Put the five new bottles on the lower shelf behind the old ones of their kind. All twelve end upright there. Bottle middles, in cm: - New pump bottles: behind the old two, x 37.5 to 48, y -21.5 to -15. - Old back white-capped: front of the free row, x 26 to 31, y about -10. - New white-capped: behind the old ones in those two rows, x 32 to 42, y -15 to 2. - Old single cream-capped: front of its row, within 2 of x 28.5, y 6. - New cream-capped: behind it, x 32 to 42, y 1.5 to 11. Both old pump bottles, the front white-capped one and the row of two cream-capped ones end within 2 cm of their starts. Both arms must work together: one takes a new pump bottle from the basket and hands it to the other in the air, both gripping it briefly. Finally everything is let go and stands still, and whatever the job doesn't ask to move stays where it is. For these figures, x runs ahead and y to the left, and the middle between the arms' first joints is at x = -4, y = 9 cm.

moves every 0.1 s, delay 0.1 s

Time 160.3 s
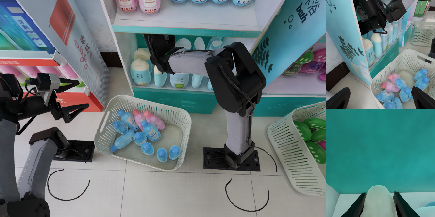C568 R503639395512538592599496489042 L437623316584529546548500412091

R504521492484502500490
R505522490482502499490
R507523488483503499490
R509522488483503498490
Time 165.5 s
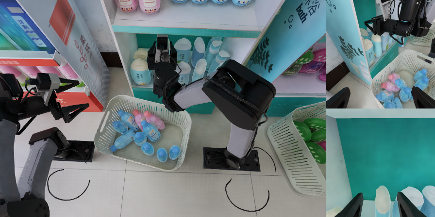C568 R502624369502495600600499498053 L437623316584529546548500412091

R500491466503488506500
R503497469499487503500
R505503468495485500500
R508508466492485498500
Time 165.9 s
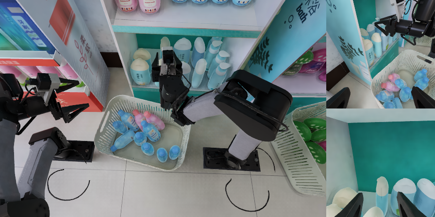C568 R506624355492495600600499508053 L437623316584529546548500412091

R508511465489483496500
R510516465487482495500
R508518471487484494500
R508520471486484494500
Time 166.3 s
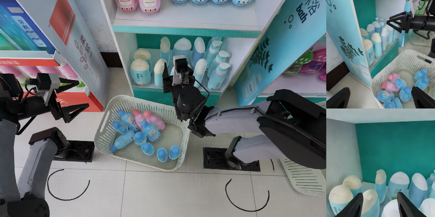C568 R512622344480501598598500520053 L437623316584529546548500412091

R508523469485483492500
R513525467484483491500
R515524469484483491500
R513518470484483491505
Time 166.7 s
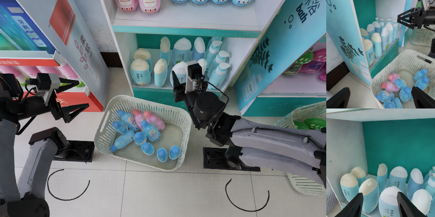C568 R517620336469506595595501531053 L437623316584529546548500412091

R511513471484483491505
R513514468483482489516
R515513466483481489513
R517512463484480489522
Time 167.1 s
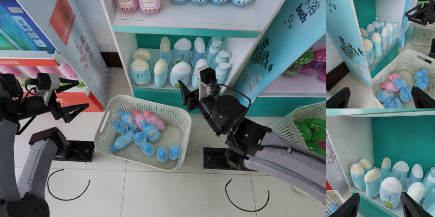C568 R523618327456515588589500545070 L437623316584529546548500412091

R515514462485480488516
R510513465486482489508
R507513468488483490507
R506509471490485492506
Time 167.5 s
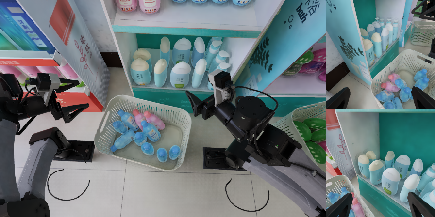C568 R529618320447524581584500554086 L437623316584529546548500412091

R506503474492487495500
R503499477494487497500
R501497480496489498500
R502496484496492499500
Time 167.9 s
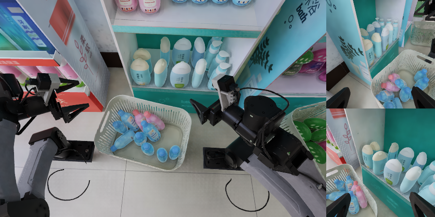C568 R532620316444532576580499560091 L437623316584529546548500412091

R502495487497494500500
R505493490498497500500
R506493492498498500500
R503492491
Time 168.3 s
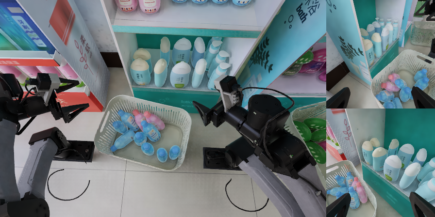C568 R534621314444536575580499561091 L437623316584529546548500412091

R501492492499497502500
R497492491500496502500
R497492491500496502500
R498492492500497502500
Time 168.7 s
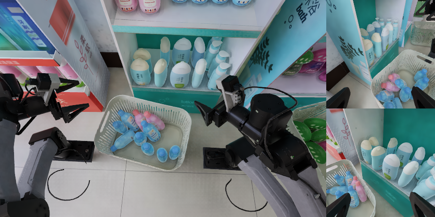C568 R535620314444537575580499560091 L437622316584529546548500412091

R499492493500497502500
R498493493500497502500
R498495495
R499498497
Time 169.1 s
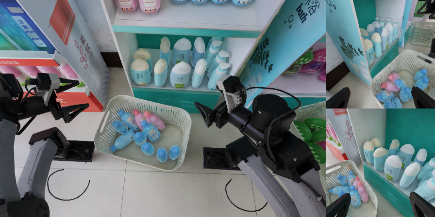C568 R535619313442535573579500562091 L437622316584529546548500412091

hold
hold
hold
hold
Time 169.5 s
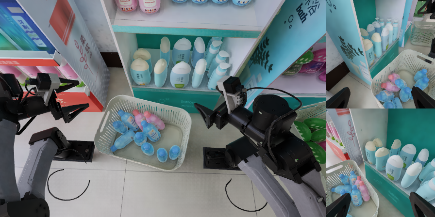C568 R534619312441536572578501563091 L437622316584529546548500412091

hold
hold
hold
hold
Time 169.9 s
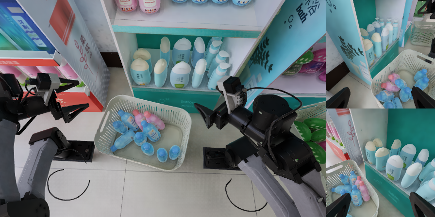C568 R534618312441536572578501563091 L437622316584529546548500412091

hold
hold
hold
hold
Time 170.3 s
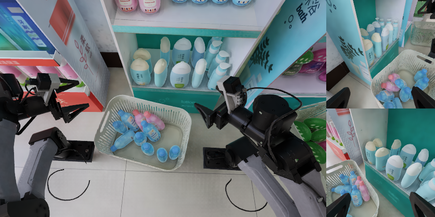C568 R534618312441536572578501563091 L437622316584529546548500412091

hold
hold
hold
hold
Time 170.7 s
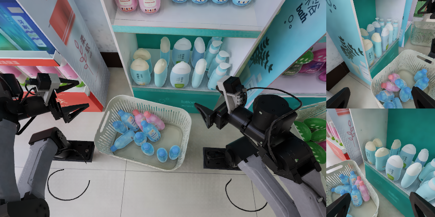C568 R534618312441536573578501563091 L437622316584529546548500412091

done
